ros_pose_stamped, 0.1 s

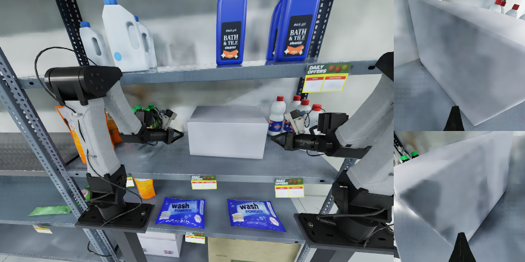R 303 -225 100, 68 68 -26, 62 -73 -28, 0. L 352 176 90, 59 -75 -30, -74 -65 17, 0. Camera -260 17 411, 89 12 -44, 11 -99 -5
right_pose: {position: {x: 0.3029, y: -0.2248, z: 0.1002}, orientation: {x: -0.768, y: -0.193, z: -0.523, w: 0.314}}
right_gripper: {position: 0.0000}
left_pose: {position: {x: 0.3524, y: 0.1757, z: 0.0903}, orientation: {x: 0.752, y: -0.288, z: 0.508, w: 0.307}}
left_gripper: {position: 0.0000}

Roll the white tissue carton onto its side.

right_pose: {position: {x: 0.3292, y: -0.2306, z: 0.0966}, orientation: {x: -0.779, y: -0.184, z: -0.511, w: 0.312}}
left_pose: {position: {x: 0.3695, y: 0.1766, z: 0.0978}, orientation: {x: 0.762, y: -0.281, z: 0.523, w: 0.257}}
